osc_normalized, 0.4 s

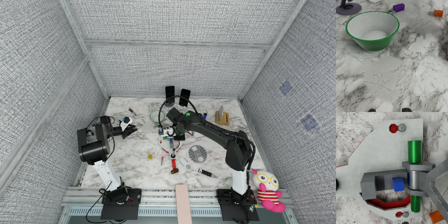R 304 19 118, 13 18 -97, 99 6 15, 0. L 389 287 74, 44 -81 -39, -88 -47 -1, 23. Camera -100 82 882, 62 -2 -79, 0 -100 2

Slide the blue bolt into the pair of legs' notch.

[0.029, 0.089, -0.033, -0.092, -0.015, -0.007, 1.00, 0.000, 0.000, 0.000, 0.000, 0.000, 0.000, 0.54]
